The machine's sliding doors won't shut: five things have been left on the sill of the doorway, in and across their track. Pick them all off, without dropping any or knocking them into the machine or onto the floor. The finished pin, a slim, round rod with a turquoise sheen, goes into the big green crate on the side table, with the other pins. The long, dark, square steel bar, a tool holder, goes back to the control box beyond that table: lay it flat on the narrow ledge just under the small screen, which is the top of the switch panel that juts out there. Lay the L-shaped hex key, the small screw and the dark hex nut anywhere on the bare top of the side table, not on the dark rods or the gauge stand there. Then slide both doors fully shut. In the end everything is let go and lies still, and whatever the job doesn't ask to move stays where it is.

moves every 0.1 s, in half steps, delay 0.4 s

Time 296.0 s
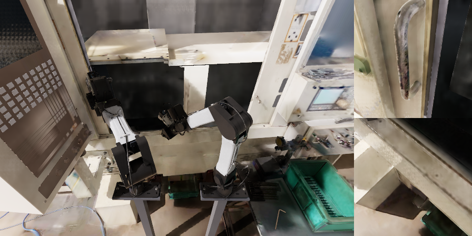C539 R477671428445571545563500577046 L406606421442527577580500560044

R368512539503472508500
R396516531501480504500
R439518515498488501500
R463516507498492501500
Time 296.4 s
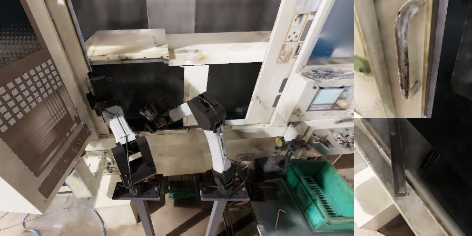C539 R450671439434565537548499588046 L406606421442527577580500560044

R478514501
R480514500
R480516500
R481516501
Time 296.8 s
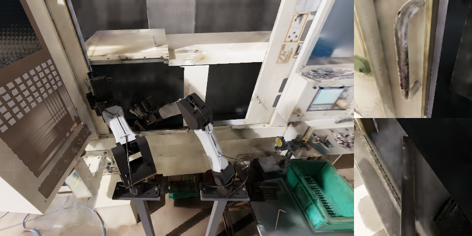C539 R440672443430563533542499591046 L406606421442527577580500560044

R484516499
R490510497
R494502499
hold
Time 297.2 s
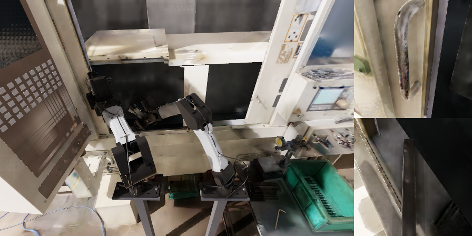C539 R439672443430563533541499591046 L406606421442527577580500560044

hold
hold
hold
hold
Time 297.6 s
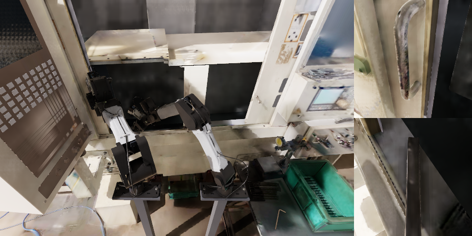C539 R437673443429564531540500592046 L406606421442527577580500560044

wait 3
R480518507
R459536515
R442554519
R438562523
R447550526
R459538525500506500500
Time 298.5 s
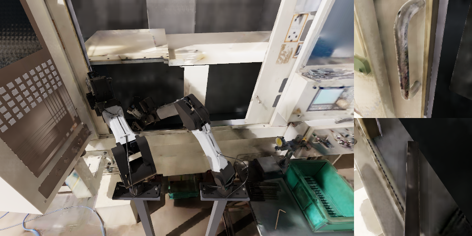C539 R434675445429563531539499592046 L406606421442527577580500560044

R475522520500508500500
R484512519500508500500
R494506512500508500500
R500502510500508500500
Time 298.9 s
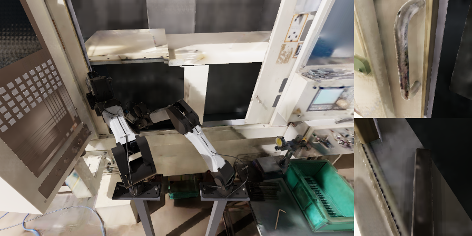C539 R424685447428564528536500593046 L406606421442527577580500560044

R503502508500508500500
R503502508500506500500
R503502508500506500500
R502502506500506500500
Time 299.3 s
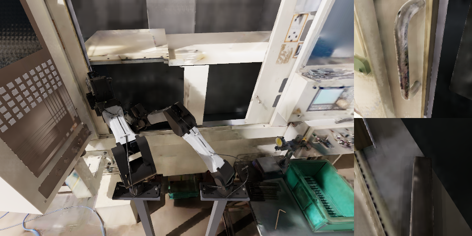C539 R422687448428563529537500593046 L406606421442527577580500560044

R502502506
R501502504
hold
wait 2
R500502500500500500460
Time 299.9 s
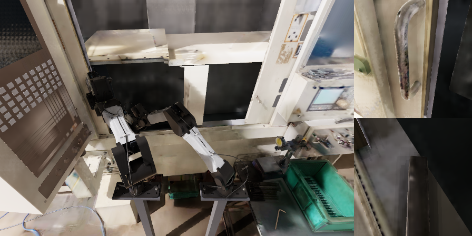C539 R422687449429564530539500592046 L406606421442527577580500560044

R500502500500500500460
R500502500500500500478
R502502499500500500484
R500500500500500500484
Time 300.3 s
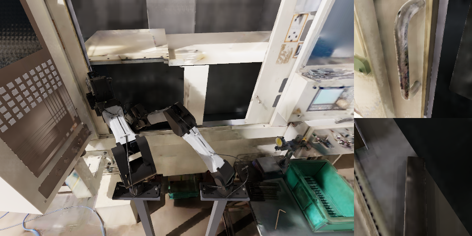C539 R422687449429563531540500592023 L406606421442527577580500560044

R502502499500500500484
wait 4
R498470501501500502490
R496440505505500504490
R531420495501508502490
R564400483496518498490
R618388472496534498490
R650376475500546503490
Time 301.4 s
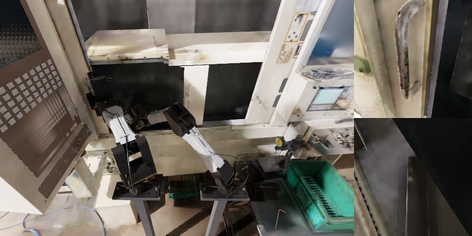C539 R422687449429563531540500592017 L406606421442527577580500560044

R660366483507554513490
R662356499513558518490
R668362504514562519490
R675378499512564516490
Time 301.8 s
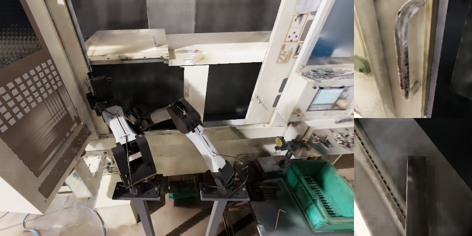C539 R437685440439572533550502587017 L406606421442527577580500560044

R677396493511564515490
R679406489509562513490
R683414486511562512490
R686418484510564510490
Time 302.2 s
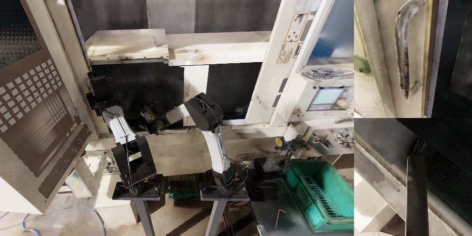C539 R464672437449569551572502569017 L406606421442527577580500560044

R685424482511564509490
R685426480513562511490
R685430480514562509490
R686436477513562508490
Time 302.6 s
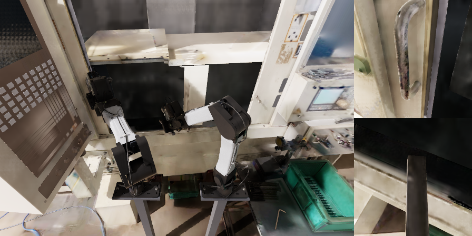C539 R492664432465569564589503545017 L406606421442527577580500560044

R683440476512560506490
R683444473511558505490
R680446473512556503490
R677448471512554503490
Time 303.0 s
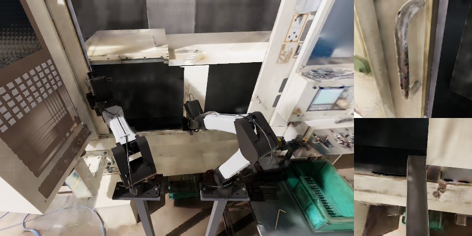C539 R522656428486567573599505514017 L406606421442527577580500560044

R669452467510548503490
R663452466508544501490
R658444469512540499490
R657428475515538497490
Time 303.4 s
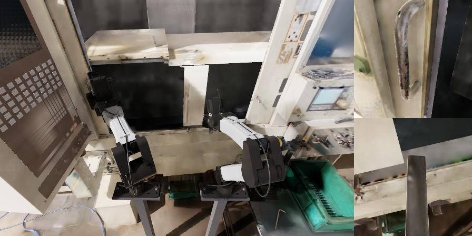C539 R553650425512566574597508477017 L406606421442527577580500560044

R659418481515536494490
R659420484515536494490
R661424487514536492490
R665422492514536492490
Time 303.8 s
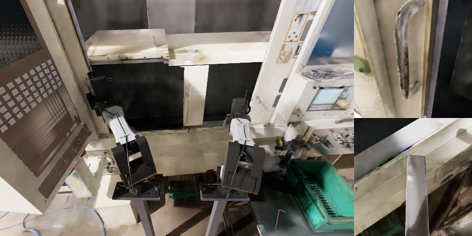C539 R583649417534568565584510447017 L406606421442527577580500560044

R669418501513536491490
R671416507513536488490
R672418516513536488490
R676422518513538488490
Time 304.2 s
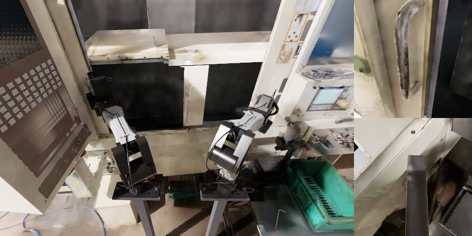C539 R612645413549569554566511426017 L406606421442527577580500560044

R682434519513538488490
R683446518514536485490
R679464516514532485490
R675480517513528483490
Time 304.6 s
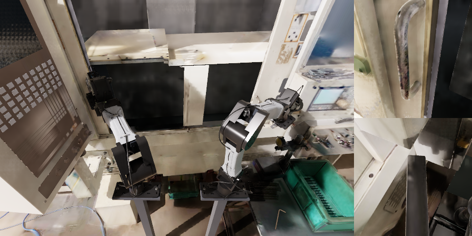C539 R640642417558568544551512415017 L406606421442527577580500560044

R668496521513522483490
R665506526510516483490
R651512531508512484490
R641514534508508484490
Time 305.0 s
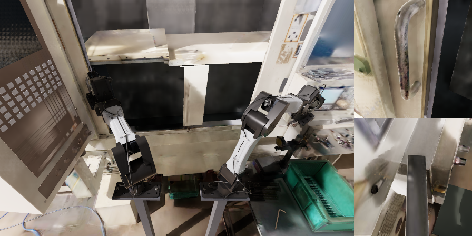C539 R669645422565566537537514408017 L406606421442527577580500560044

R612496528508506484490
R586484519508504487490
R557484508504504492490
R544490500503504493490
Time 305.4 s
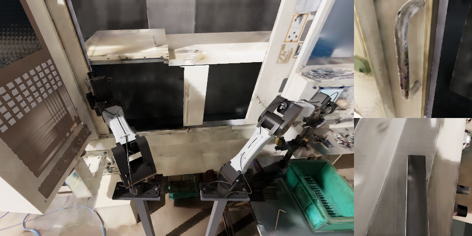C539 R693659429569565534532515406017 L406606421442527577580500560044

R529490492
R518492487
R514492485
R514492485
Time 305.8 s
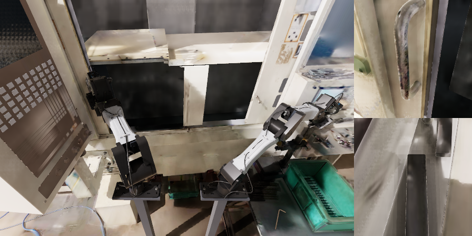C539 R703660434572560535532516407016 L406606421442527577580500560044

R514492485
R513492483
R511492485
R509492486
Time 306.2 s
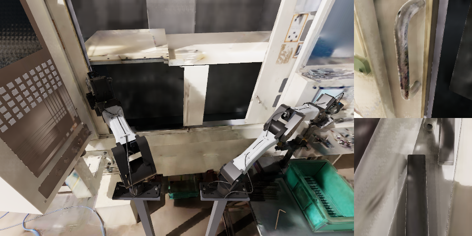C539 R704660435572559535532517407016 L406606421442527577580500560044

R507494490
R504492495
R502494499
R501494502
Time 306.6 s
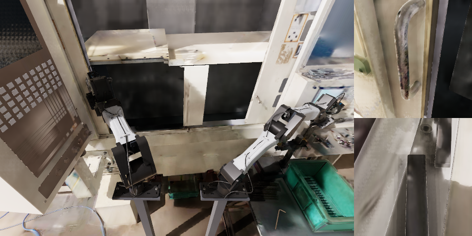C539 R705660434573559535531517406016 L406606421442527577580500560044

R500494503
R500494503
R500494503
R498494501
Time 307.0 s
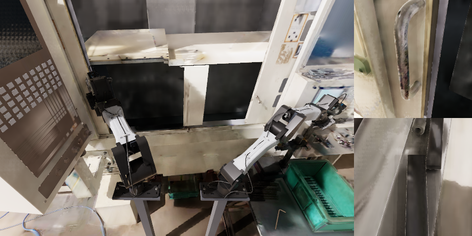C539 R706660433573559534530516406016 L406606421442527577580500560044

R500494503
R498494501
R498494501
R500494503
R498494501500500500518
R498494501500500500518
R500494503502500499514
R497500502
R497502502
R496504501
R485490496
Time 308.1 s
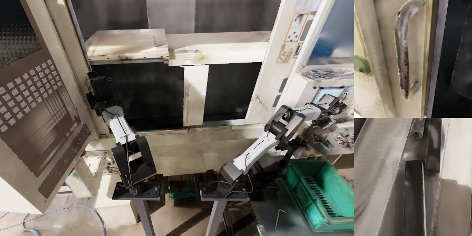C539 R706659432574559533530516406033 L406606421442527577580500560044

R477476492
R449448480498492501500
R428410473500488497500
R402398470503468488513
R387400473505450479513
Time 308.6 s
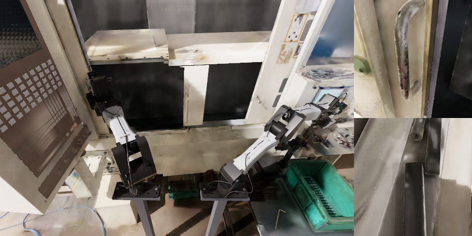C539 R706660432573559533529516406033 L406606421442527577580500560044

R370432471504432478506
R362462474501420477500
R356484488502412479500
R348488504505408479500
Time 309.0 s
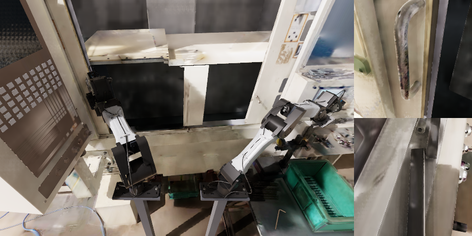C539 R693647427573555541539515409045 L406606421442527577580500560044

R340482525509404479500
R335474535515404477500
R336468550521404478500
R337470558523404481500
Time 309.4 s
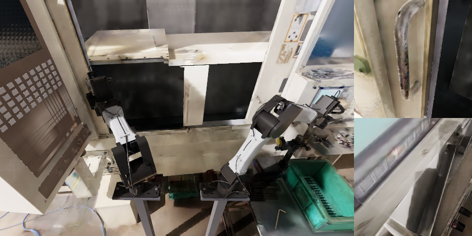C539 R675641421560546566570510429045 L406606421442527577580500560044

R350474572524406485500
R358474583525410487500
R377480579521428492500
R406488568516450495500
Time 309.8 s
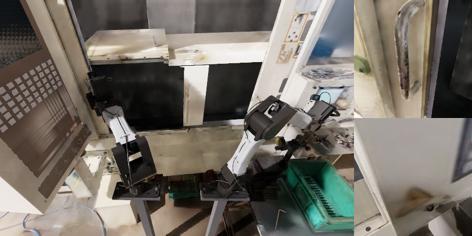C539 R654637427530535589594505466045 L406606421442527577580500560044

R445496540510470500500
R468504521504484505500
R483510507502490506500
R487512507500492507500
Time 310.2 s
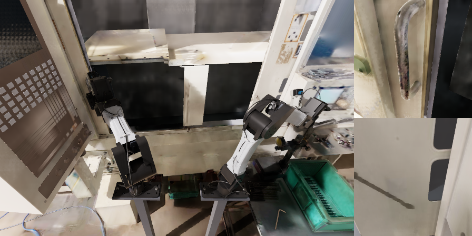C539 R637632439499524597600498501045 L406606421442527577580500560044

R487512507500492507500
R487512507500492507500
R489510505499492506500
R491508504501494504500
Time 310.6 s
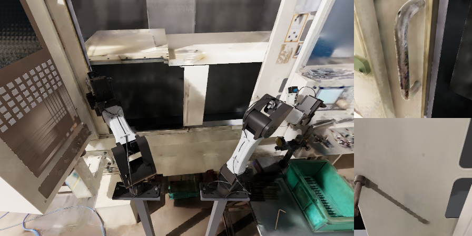C539 R635631441496522597600497505045 L406606421442527577580500560044

R497502502
hold
hold
hold
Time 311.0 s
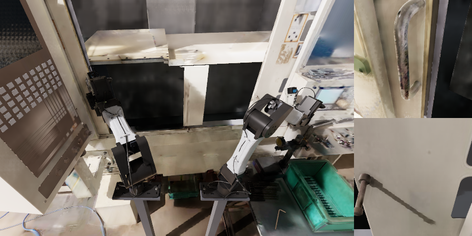C539 R633633441492522597600500508045 L406606421442527577580500560044

hold
R492502506498502501500 L493506507499496498494
R481506514 L483514515496492498494
R463510517 L475512520499486498500
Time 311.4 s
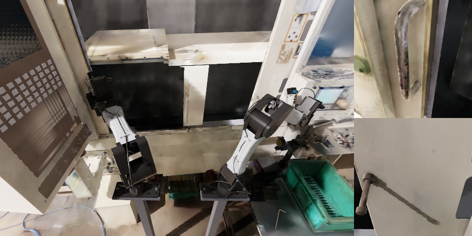C539 R633633441491522597600500509045 L406606421442527577580500560044

R452518515495504506500 L469504522500480500500
R443522509491506509500 L470502524503480500500
R440508506495508504500 L471492521504480502500
R453496507499510498500 L466490525504486502500
R466496507498510501500 L460496534503490500500
